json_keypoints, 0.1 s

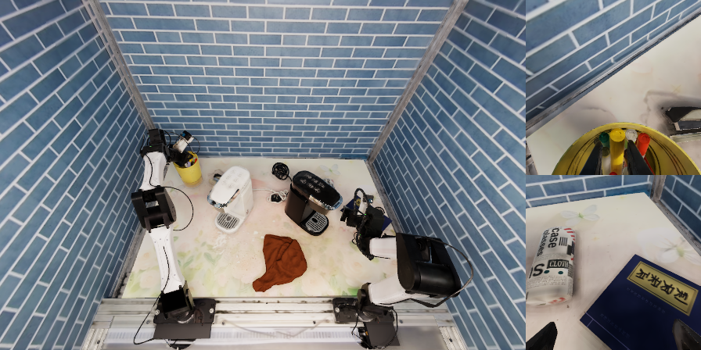R 365 -369 76, 86 -16 -47, -20 -98 -3, 93. L 616 390 158, 64 -37 -67, -57 -82 -10, 22. Camera -110 57 893, 64 -2 -77, -1 -100 2
{"right": {"points": [261.5, -348.9, 132.9, 376.7, -313.3, 77.5, 353.8, -424.1, 74.2]}, "left": {"points": [538.2, 434.0, 237.9, 603.6, 372.5, 155.5, 627.5, 406.7, 159.6]}}

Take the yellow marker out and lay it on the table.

{"right": {"points": [261.5, -349.0, 132.9, 376.7, -313.3, 77.6, 353.8, -424.1, 74.3]}, "left": {"points": [542.6, 429.0, 227.1, 608.3, 369.4, 143.8, 631.1, 403.1, 147.6]}}
